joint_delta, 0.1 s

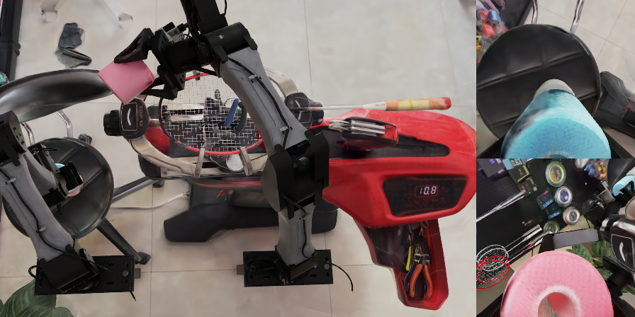R joints 26 118 112 -52 -60 62, 370 109 1176, -13 90 -42, -40 -44 -80, 78. L joints 28 153 38 50 1 0, 272 373 701, 38 18 -91, 45 -89 2, 75. Camera -3 2 1932, 26 -12 -96, -3 -99 11

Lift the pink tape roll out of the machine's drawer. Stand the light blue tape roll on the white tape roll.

R521515523517475561485 L500503496507491488487
